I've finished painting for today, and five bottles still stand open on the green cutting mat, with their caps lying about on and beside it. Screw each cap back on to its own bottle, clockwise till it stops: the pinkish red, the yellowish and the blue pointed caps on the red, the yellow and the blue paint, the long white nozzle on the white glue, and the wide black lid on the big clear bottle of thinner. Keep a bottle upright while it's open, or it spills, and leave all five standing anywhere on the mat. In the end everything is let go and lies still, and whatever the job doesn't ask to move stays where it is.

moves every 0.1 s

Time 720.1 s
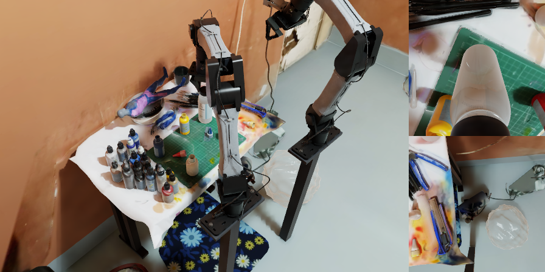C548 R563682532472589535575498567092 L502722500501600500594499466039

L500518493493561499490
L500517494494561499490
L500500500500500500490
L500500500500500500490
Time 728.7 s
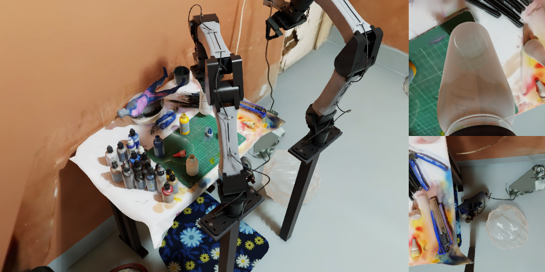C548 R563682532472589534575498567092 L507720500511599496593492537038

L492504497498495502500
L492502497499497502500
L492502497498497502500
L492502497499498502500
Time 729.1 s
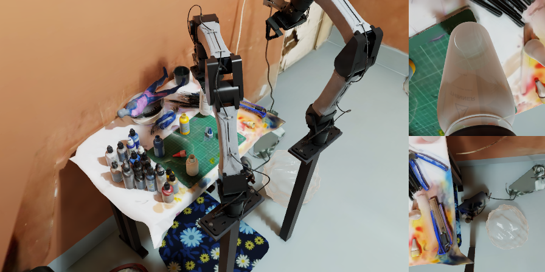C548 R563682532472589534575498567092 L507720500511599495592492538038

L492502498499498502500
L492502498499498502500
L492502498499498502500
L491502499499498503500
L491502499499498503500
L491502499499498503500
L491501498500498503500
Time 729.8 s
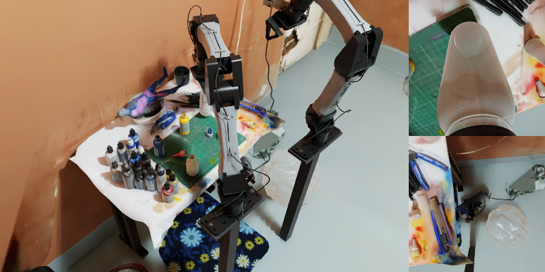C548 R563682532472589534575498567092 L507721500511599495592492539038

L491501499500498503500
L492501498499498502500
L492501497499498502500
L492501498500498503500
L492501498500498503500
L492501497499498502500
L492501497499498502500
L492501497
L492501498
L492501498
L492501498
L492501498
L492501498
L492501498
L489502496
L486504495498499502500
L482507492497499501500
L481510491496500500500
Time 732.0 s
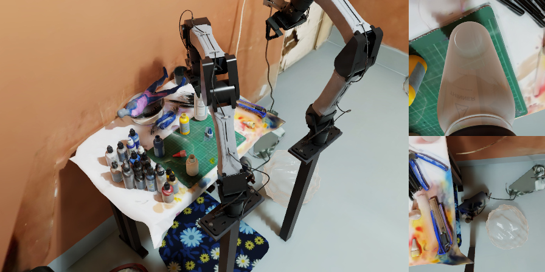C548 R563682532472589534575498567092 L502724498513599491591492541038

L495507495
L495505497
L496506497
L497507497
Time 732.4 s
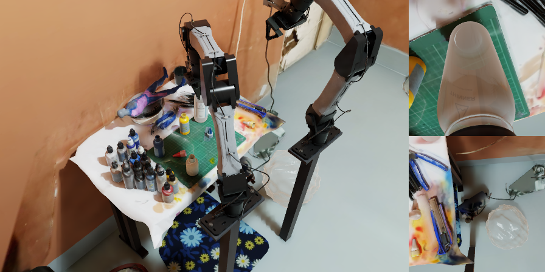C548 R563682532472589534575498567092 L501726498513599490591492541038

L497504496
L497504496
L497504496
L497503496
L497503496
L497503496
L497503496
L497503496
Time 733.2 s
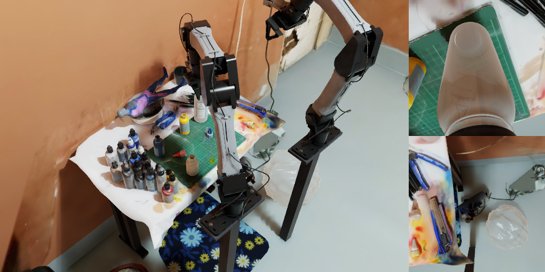C548 R563682532472589534575498567092 L501726498513599491591492541038

L497503496
L497503496
L497503497499501501528
L497503496498501500528
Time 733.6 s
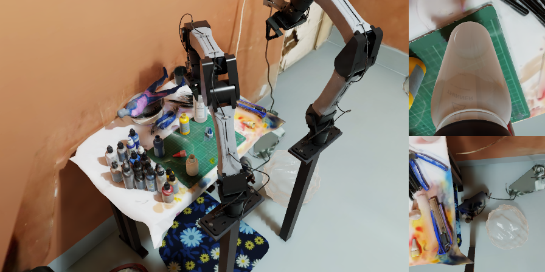C548 R563682532472589534575498567092 L501726498513599491591492541051

L497502497499501501514
L497502498
L497502497
L497502497
L497502497
L497502497
L497502497
L497502497
L497502497
L497502497
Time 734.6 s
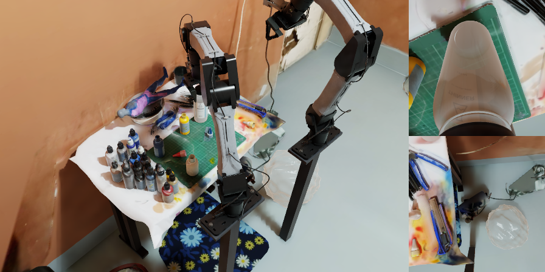C548 R563682532472589534575498567092 L502726498513599490591492541065

L497501498
L496500499
L496500499
L496500499
L496500499
L496500499
L496500499
L497500499
L498500499
L498500499
hold
L498499499
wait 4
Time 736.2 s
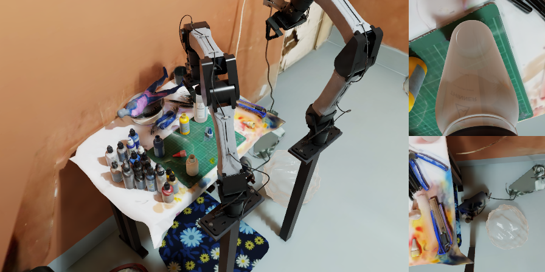C548 R563682532472589534575498567092 L501727497513599490591492540065

L498492505503499502500
L498486511505498503500
L497481514507496505500
L496477516508495507500
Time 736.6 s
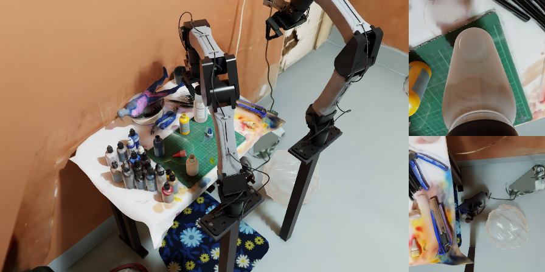C548 R563682532472589534575498567092 L500725499510599493591494541065

L497478515507494507500
L497476515507494508500
L498479513506495507500
L500484510504495505500
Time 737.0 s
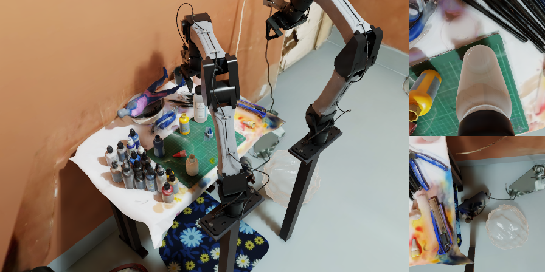C548 R563682532472589534575498567092 L497719503503600500589497545065

L502494504501497503500
L502502499498498501500
L503503498
L504503498
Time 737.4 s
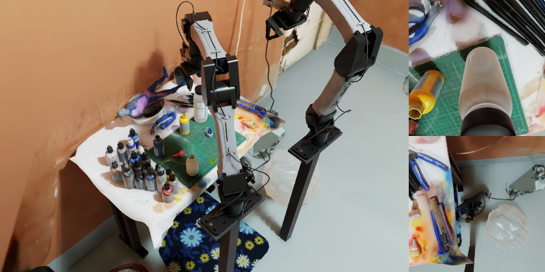C548 R563682532472589534575498567092 L496718503502600500588498547065

L505503499
L505503499
L504503499
L504503499
L505503499
L505503499
L505503499
L504503499
L504503499
L504503500
L504503500
L504503500
L504503500
L504503500
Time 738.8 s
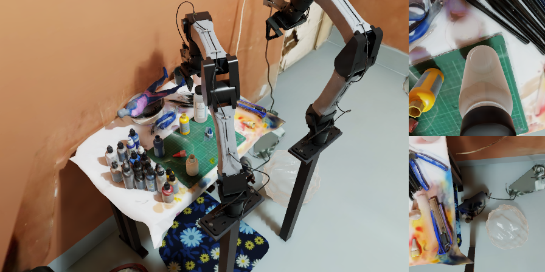C548 R563682532472589534575498567092 L497718503502600500588499547065

L503503500
L501503501
L500503501
L500503501
L500503501
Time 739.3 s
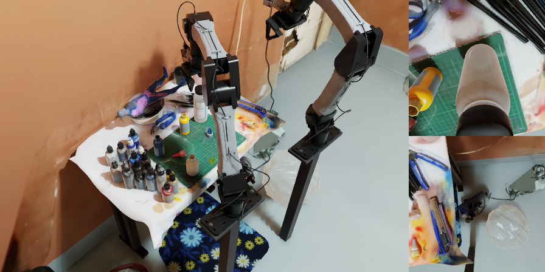C548 R563682532472589534575498567092 L497719503502600499588499547065

L500502501
hold
L502502501
L503502501501501500500
L503505501
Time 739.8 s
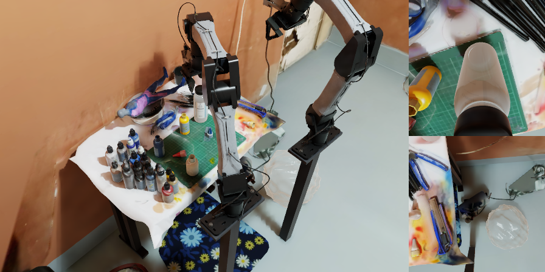C548 R563682532472589534575498567092 L498720502502600498588499547065

L502506500
L500504501
L499502500501500500500
hold
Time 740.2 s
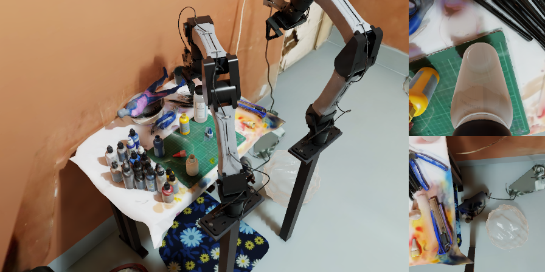C548 R563682532472589534575498567092 L498722502502600496588500547065

L499497501
L499497501
L499497501
L499497501
L499497501
L499497501
L500497500
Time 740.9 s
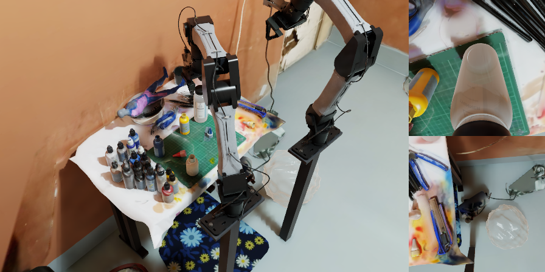C548 R563682532472589534575498566092 L498723502502600497588500547065

L500497500
L500497500
L500496500
L500496501
L500496501
L499496501
L500496501
L500496501
L500496501
L499496501
L499496501
L500496501
L500496501
L500496501
L500496501
L500496501
L500496501
L500493500502501501500
L500490500503501501500
L498484503505501502500
L497479506508501502500
L498486504505500501500
L499493500502500501500
L500494500
L500494500
L499494500
L499494499
L499494499
L500494500
L500494500
L500494500
L499494499
L499494499
L500494500
L500494500
L500494500
L500494500
L500494500
L499494500
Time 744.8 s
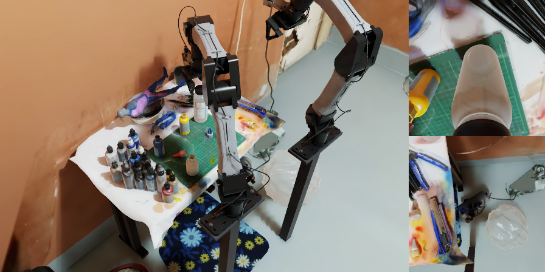C548 R563682532472589534575498567092 L498722502502600498588500547065

L499495500
L499496501
L500497500
hold
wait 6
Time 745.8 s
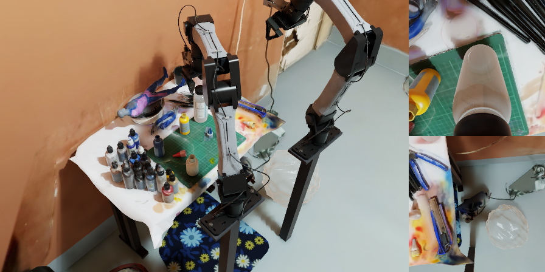C548 R563682532472589534575498567092 L498721502501600499588499547065

L500499501501500500461
L500500501500500500461
L500500500500500500482
L500500500500500500489
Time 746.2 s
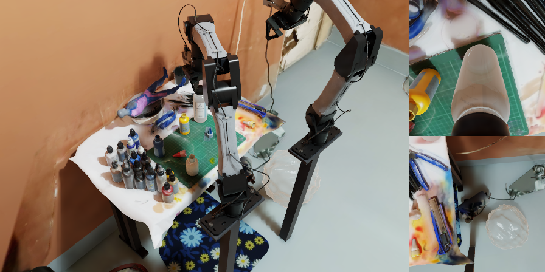C548 R563682532472589534575498566092 L498721502501600499588499547038

L500500500500500500489
L500500500500500500489
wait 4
L501514497495500498490
L501528494489499497490
L502534493487506496490
L502540493486513495490
L503547491484518494490
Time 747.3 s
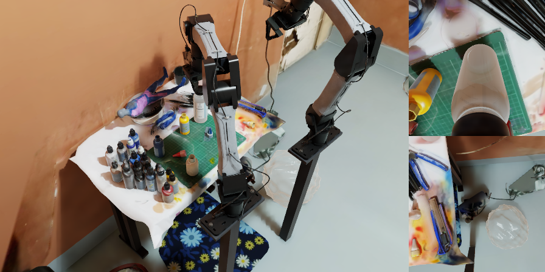C548 R563682532472589534575498566092 L498721502501600498591500542038

L504553490482522493490
L504553490483523493490
L504553490483524493490
L505553489483525493490
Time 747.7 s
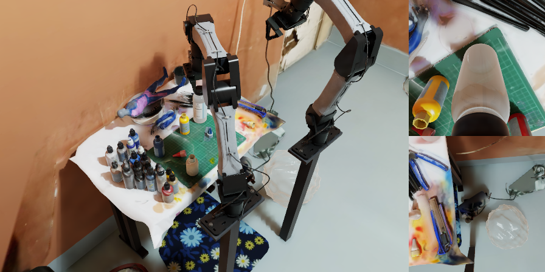C548 R563682532472589534575498566092 L498721502500600497596501526038

L505553489483525492490
L505553488482525492490
L506553488482526492490
L506553489483526492490
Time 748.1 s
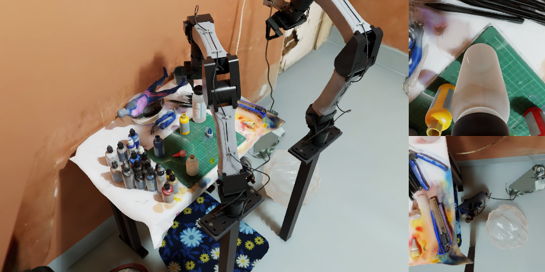C548 R563682532472589534575498566092 L497721502499600497600501502038

L506553488482526492490
L506553487482526491490
L506553487482526491490
L506553487482520492490
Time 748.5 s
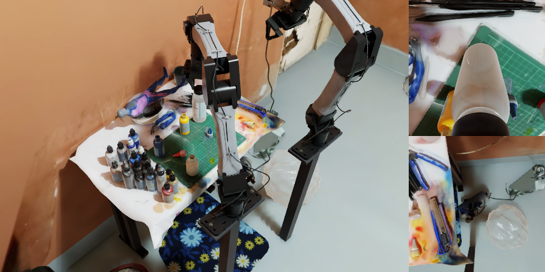C548 R563682532472589534575498566092 L497721502499600497598501483038

L506552487482513493490
L505553487482508494490
L505553487482505494490
L505553486481504494490
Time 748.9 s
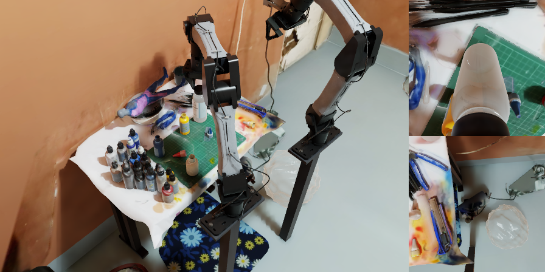C548 R563682532472589534575498566092 L497721502499600497597500474038

L505552486481503494490
L504552486482503494490
L505552487482503494490
L505552487481503494490
L504561487483501495490
L501569487485499495490
L503576482481500494490
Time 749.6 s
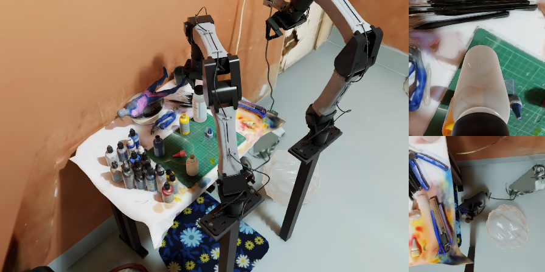C548 R563682532472589534575498566092 L498721502499600501597501474038

L505584479476500493490
L505583479475506492490
L505582479475512492490
L505580479475517492490
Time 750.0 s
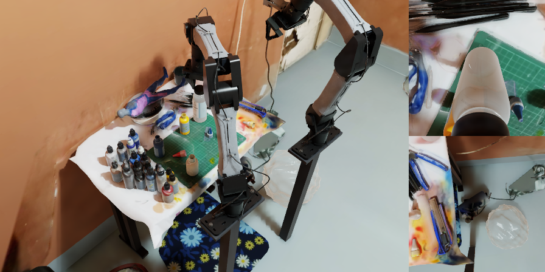C548 R563682532472589534575498566092 L498721502499600502596502471038

L505580478475522492490
L500500500500500500490
L500500500500500500490
L499504501
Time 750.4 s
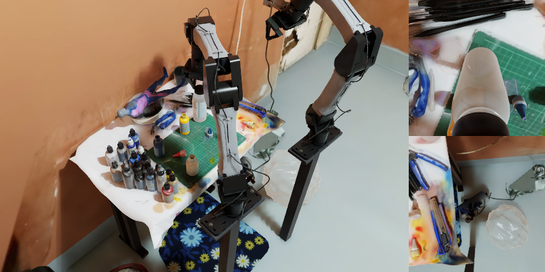C548 R563682532472589534575498566092 L498721502498600502594502467038

L500504500
L500504500499499500522
L500504500499499500522
L500504500499499499514
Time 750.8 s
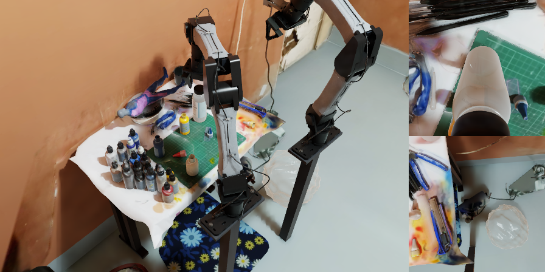C548 R563682532472589534575498566092 L497721502497600502595503468059

L501504500
L501504500
L501504500
L501497500
L501490500
L499479504504500500500
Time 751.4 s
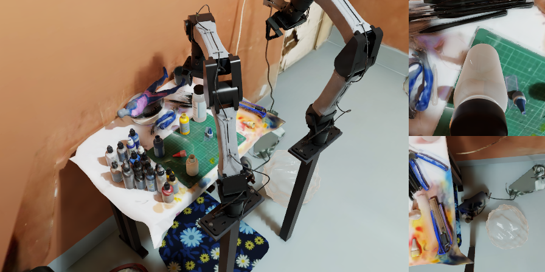C548 R563682532472589534575498566092 L497718502497600502595503468059

L496475507507500500500
L493489493506504494500
L490501479504508488500
L486522463507515479500
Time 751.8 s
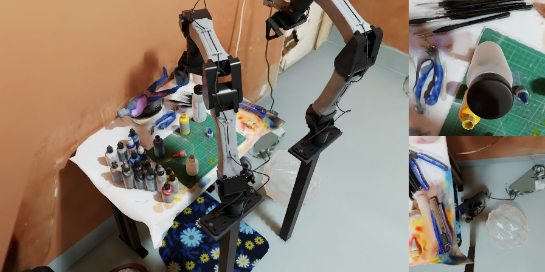C548 R563682532472589534575498566092 L495711500499599510594504467059

L486538457512521473500
L503547454521525472500
L521548457529528473500
L542543462534528477479
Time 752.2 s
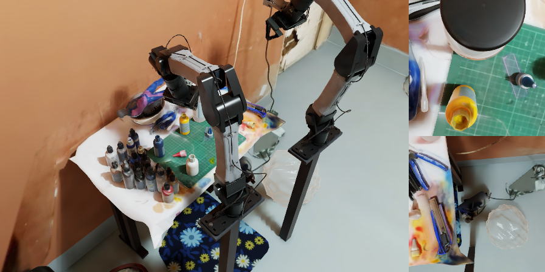C548 R563682532472589534575498566092 L489726483524592530587493450054

L551538468537526480479
L546534477530520484490
L536531484522515487500
L524525493513510489500
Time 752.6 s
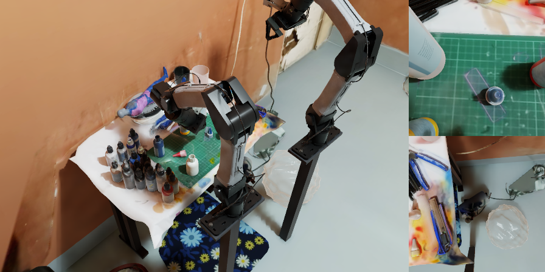C548 R563682532472589534575498566092 L499737477539578549576502435039

L517521494506506490500
L513514497503503492500
L512513496500502492500
L511513495499501492500
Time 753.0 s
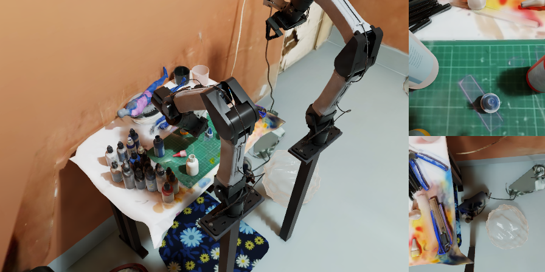C548 R563682532472589534575498566092 L501739477542575551574505433039

L510512495499501492500
L510512495498501492500
L510512495498501492500
L510512495498501492500
L510512495498501492500
L510512495498501492500
L510512495498501492500
L509511495498501493500
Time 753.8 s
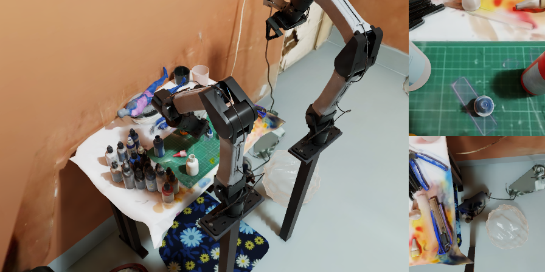C548 R563682532472589534575498566092 L502740476545574550574501433039

L505507497499501496500
L502503499
L501502499
L501502499
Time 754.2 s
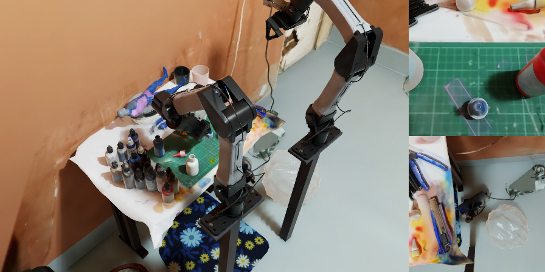C548 R563682532472589534575498566092 L503741476547573550573499432039

L500502499
L500502499
L500502499
L500502499
L500502499
L500502499
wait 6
L502504501
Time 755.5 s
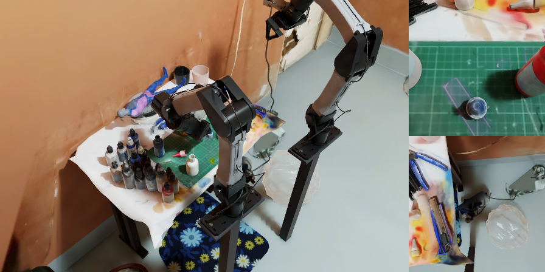C548 R563682532472589534575498566092 L503742476547573549573499432039

L504507503500499499500
L507516506500498499500
L511523509500497499500
L514526509498496498500
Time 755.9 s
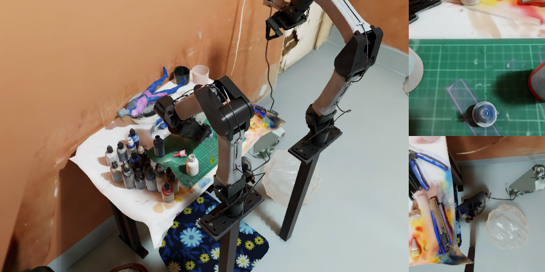C548 R563682532472589534575498566092 L503746478545572553574503433039

L515525507497496496500
L511519506496496497500
L508515504496496497500
L505509504497497499500
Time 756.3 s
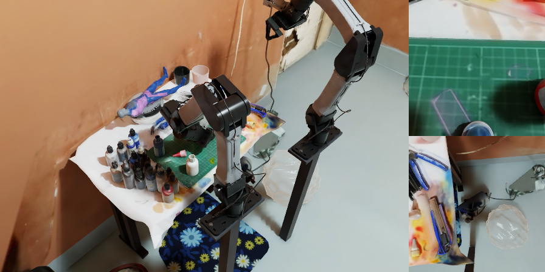C548 R563682532472589534575498566092 L507754480545571554576501435039

L503506503497498499500
L502504502
L500502502499499501500
L499501502
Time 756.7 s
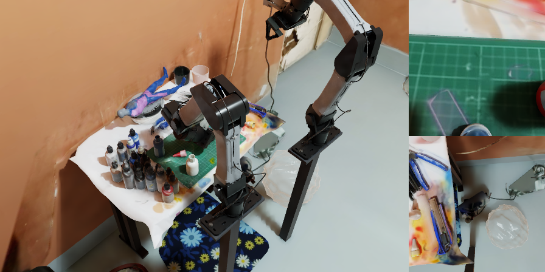C548 R563682532472589534575498566092 L507755480546571553577499436039

hold
hold
L501500502
L501500502
hold
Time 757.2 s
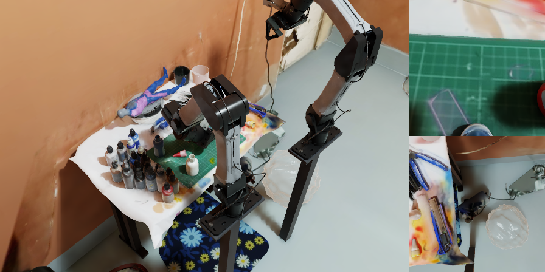C548 R563682532472589534575498566092 L507755480546571553577499436039

hold
hold
hold
hold
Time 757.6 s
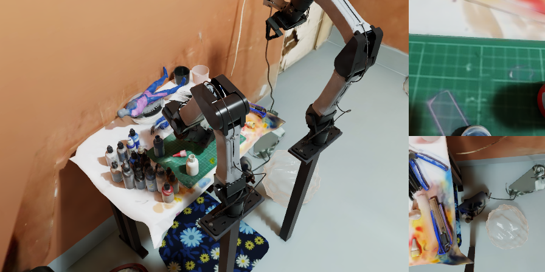C548 R563682532472589534575498566092 L508755480545572553577499436039

L499500501500500501470
L499500501500500501470
L500500500499500500487
L501499499500500500490
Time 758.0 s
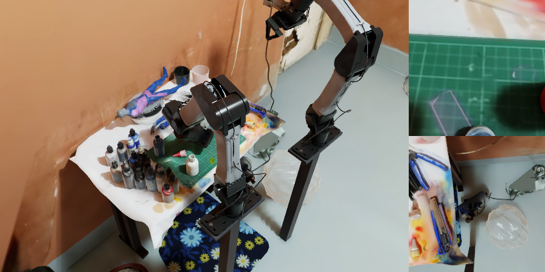C548 R563682532472589534575498566092 L507755481545572553577500436020

L500499500500500500490
L500499500500500500490
L500499499
L501499499
L500499500
L501499499
L497486505502500502490
L493472510504500503490
L491455510501497503490
L488441512501494503490
L480443506492482504490
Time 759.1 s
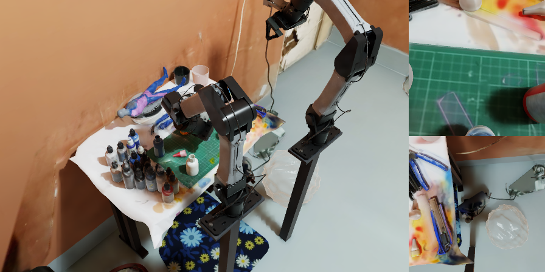C548 R563682532472589534575498566092 L507745480543575550579495440020

L474453500483471503490
L466464495475457504490
L460470492472447505490
L456472489475439508490
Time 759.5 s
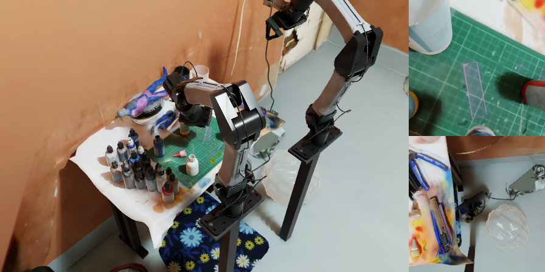C548 R563682532472589534575498566092 L501736477528587541594484469020

L453472487478434511490
L453471484484430514490
L451470484489428517490
L451468482497427520490
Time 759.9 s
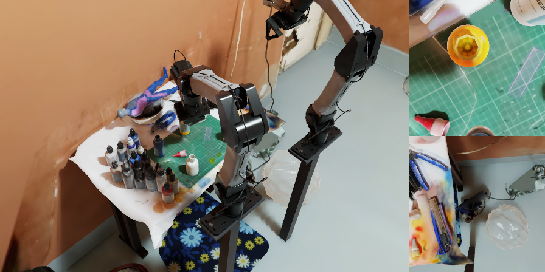C548 R563682532472589534575498566092 L490730472492597524591497541020

L450466482502427523490
L453470477507428526490
L454474473510429530490
L456476474515434532490
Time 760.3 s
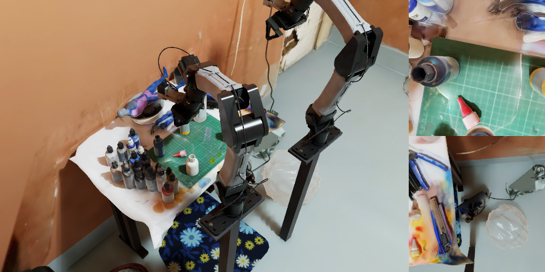C548 R563682532472589534575498566092 L480726467463592510552511585020

L457478474518439533490
L466489478517453528490
L474498483513466523490
L484504487507479515490
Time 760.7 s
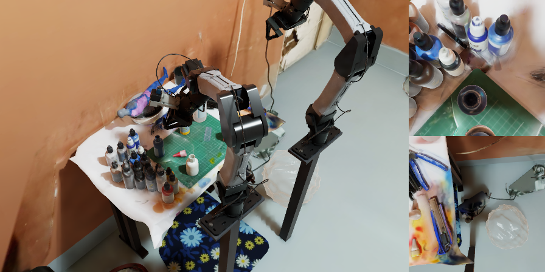C548 R563682532472589534575498566092 L469724462437577499500501600020

L489506490503488510490
L492504492500494506490
L494501493497497504490
L494498494497498504490
